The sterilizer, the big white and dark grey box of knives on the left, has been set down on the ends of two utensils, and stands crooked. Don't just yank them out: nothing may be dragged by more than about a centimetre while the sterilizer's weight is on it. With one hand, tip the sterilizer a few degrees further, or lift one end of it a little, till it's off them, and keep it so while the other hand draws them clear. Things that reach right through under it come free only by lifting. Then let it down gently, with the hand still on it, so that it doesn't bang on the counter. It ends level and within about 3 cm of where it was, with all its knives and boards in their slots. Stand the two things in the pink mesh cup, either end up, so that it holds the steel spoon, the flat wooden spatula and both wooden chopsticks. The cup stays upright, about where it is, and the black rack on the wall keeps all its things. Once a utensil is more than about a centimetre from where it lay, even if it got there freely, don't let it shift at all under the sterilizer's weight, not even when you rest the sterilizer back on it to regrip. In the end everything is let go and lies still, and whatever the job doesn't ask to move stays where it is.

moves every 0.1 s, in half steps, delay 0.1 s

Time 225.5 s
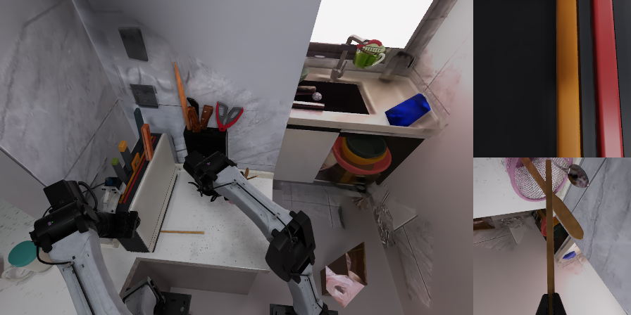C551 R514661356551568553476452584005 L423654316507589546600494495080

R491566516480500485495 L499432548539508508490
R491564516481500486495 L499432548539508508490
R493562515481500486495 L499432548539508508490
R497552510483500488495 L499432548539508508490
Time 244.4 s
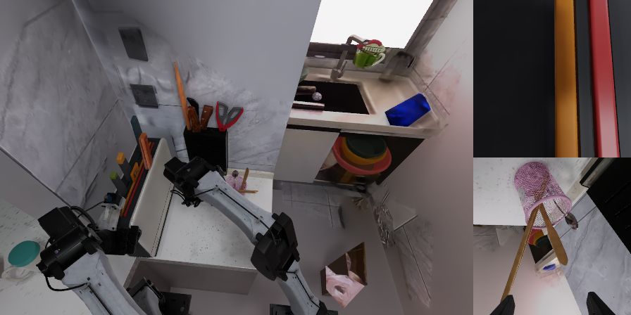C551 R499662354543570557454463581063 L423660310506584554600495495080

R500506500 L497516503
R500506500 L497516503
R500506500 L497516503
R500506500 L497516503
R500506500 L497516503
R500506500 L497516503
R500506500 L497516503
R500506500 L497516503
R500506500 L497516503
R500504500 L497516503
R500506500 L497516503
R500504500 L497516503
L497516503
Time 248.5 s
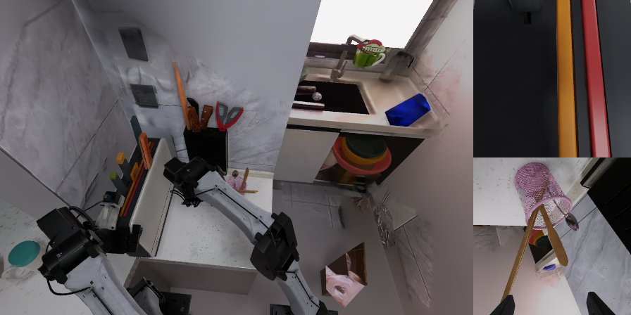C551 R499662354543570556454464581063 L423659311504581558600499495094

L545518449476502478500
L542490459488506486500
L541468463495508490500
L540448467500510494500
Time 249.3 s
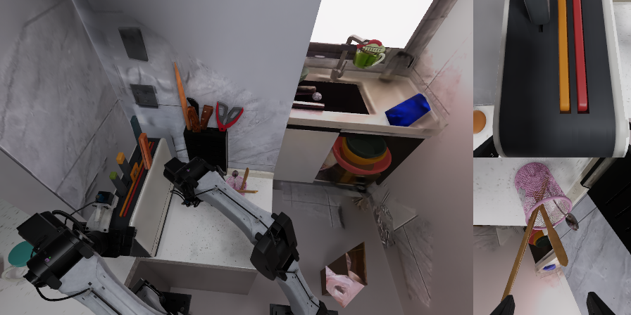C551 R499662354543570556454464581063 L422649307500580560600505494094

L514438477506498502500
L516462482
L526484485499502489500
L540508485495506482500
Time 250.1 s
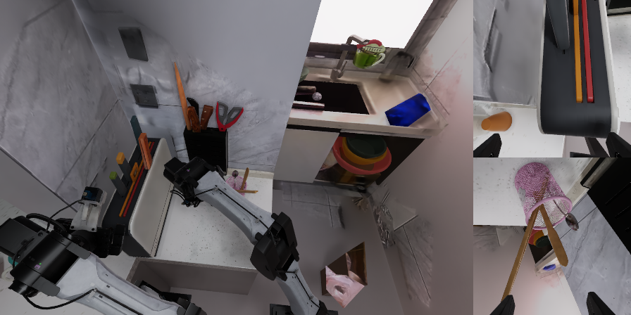C551 R499662354543570556454464581063 L419639306491575566599515496095

L540510485493502481500
L533512487493502483500
L527510488494500486500
L519508491495500490500
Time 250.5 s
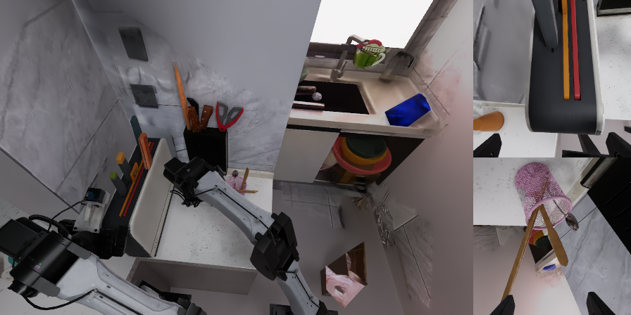C551 R499662354543570556454464581063 L422640305496576565599510495095

L513506493496500492500
L507504498
hold
hold
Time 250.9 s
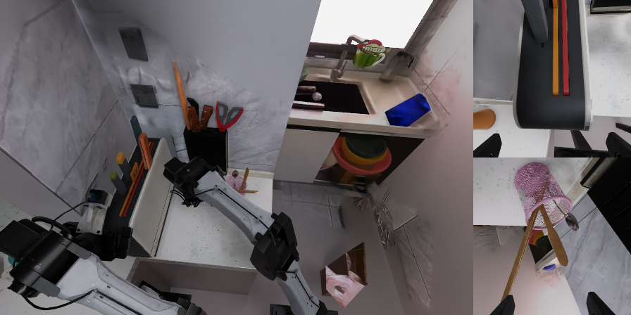C551 R499662354543570556454464581063 L423640304498577564600507495095

hold
hold
hold
hold
hold
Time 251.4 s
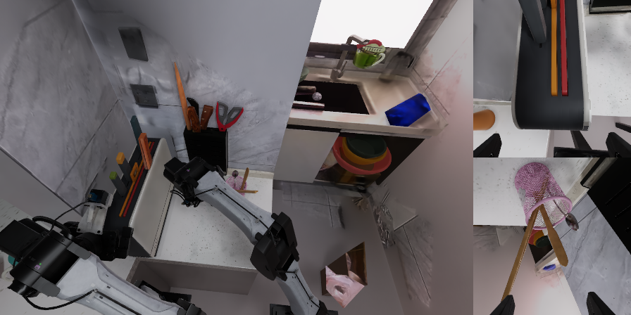C551 R499662354543570556454464581063 L424640304498577564600506495095

L496500499
L496500499
L496500499
hold
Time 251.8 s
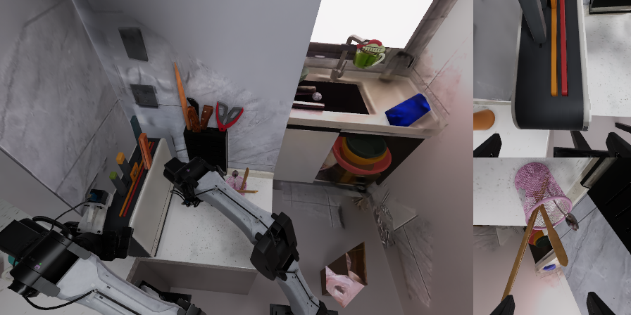C551 R499662354543570556454464581063 L424640304499577564600506495095

L496500499
hold
hold
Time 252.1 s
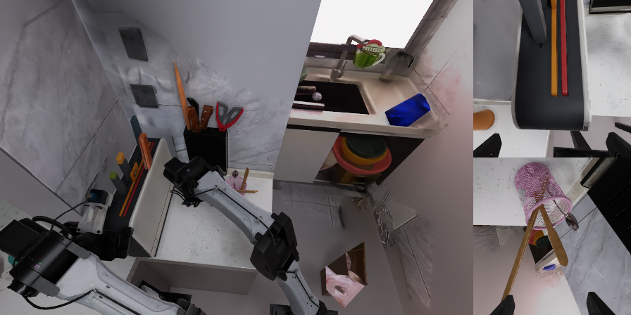C551 R499662354543570556454464581063 L424640304499577564600506495095

done
